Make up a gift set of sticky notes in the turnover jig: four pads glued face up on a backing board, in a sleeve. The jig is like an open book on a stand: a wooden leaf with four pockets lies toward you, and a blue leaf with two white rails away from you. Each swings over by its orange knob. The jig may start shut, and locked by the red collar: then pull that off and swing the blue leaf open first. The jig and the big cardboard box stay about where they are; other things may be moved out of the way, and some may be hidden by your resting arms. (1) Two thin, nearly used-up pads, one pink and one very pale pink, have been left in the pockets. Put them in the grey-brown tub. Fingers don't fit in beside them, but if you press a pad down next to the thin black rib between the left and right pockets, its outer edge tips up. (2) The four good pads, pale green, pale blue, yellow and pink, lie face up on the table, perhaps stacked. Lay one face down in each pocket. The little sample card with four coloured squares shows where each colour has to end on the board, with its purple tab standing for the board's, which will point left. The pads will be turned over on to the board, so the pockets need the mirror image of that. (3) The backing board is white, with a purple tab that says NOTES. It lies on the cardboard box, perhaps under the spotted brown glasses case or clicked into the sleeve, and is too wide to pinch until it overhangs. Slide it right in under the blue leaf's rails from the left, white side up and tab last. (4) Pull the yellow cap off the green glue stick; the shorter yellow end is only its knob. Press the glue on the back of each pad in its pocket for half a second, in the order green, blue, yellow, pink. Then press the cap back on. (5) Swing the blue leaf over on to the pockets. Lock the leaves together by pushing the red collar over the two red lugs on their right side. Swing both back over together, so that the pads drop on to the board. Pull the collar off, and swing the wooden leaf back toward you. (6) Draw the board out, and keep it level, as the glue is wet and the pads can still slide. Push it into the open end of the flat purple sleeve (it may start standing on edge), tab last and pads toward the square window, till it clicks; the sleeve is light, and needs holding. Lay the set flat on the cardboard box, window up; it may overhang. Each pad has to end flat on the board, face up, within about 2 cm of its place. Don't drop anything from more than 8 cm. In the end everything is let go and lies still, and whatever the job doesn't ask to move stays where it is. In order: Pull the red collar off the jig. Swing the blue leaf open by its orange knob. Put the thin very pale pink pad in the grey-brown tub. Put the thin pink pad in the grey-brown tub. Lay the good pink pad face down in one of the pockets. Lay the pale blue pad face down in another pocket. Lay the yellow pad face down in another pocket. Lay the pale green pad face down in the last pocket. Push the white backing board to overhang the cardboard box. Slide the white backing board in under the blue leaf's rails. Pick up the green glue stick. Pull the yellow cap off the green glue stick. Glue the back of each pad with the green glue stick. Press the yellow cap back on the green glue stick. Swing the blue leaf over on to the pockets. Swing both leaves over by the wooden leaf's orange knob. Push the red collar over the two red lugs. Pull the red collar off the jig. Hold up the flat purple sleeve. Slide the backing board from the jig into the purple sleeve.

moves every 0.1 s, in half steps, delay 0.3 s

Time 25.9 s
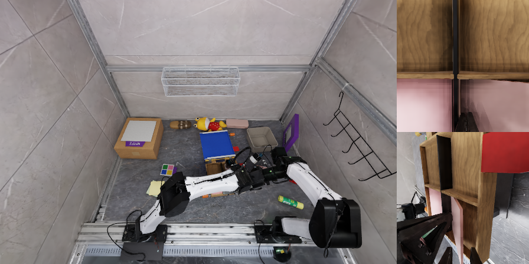C550 R555689331422562506562578507018 L536699328494592538599502511000

L504504501
R499498501 L504502501
R497500500 L506502500
R492502501 L506504500
R487506499501498499500 L504502501
R484508500 L504502501
R484512497 L503504500
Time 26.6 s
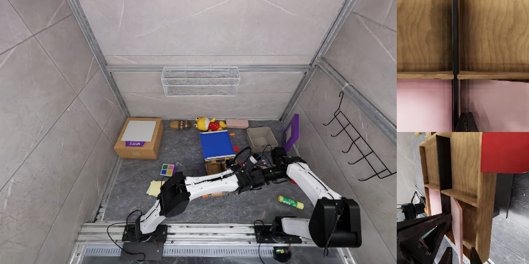C550 R555690331422562505562578506018 L536699328494592538599502510000

R486514495 L504502501
R486516495 L503502500
R487514497 L503502500
R486512498 L503502500
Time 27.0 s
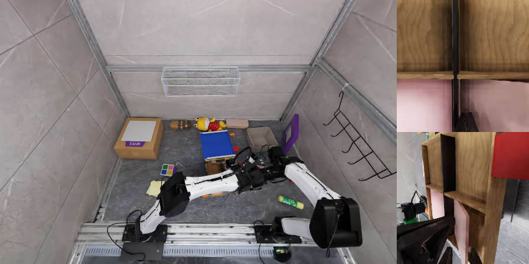C550 R552690331422562504562578508018 L536699328494592538599502510000

R487510497 L504502498
R486510498 L504504498
R491506498 L504502498
R493504499 L504502498
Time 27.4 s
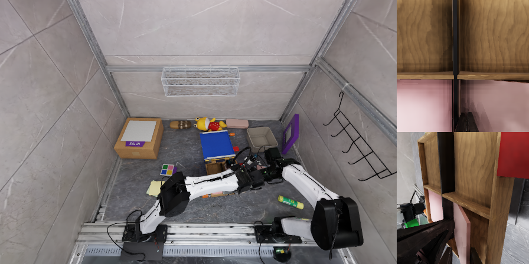C550 R550692331422562503562578507018 L536699328494592538599502511000

R494502498 L504504498
R496502496 L504504498
R497500497504500501482 L505494497
R498500496504500501482 L504484498
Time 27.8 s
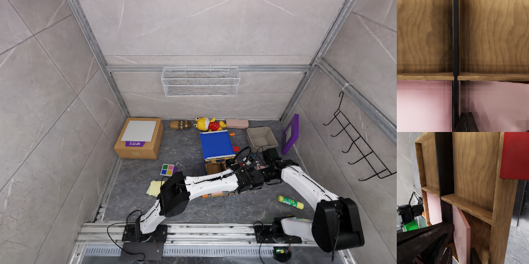C550 R549693331422563504563577506018 L536699328494592538599502511000

R496494496503500503494 L498462496
R504508498501502493500 L491442495
R504506498500500494500 L464420489
R504502498498500493500 L430410483
